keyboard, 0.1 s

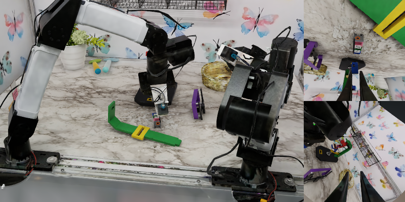R 212 372 947, -59 -5 80, 45 -85 28, 25. L 14 526 985, 0 90 44, -99 7 -15, 13. Camera 617, 0 48 88, 100 0 0

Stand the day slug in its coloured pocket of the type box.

R> x1 L> f1 x13
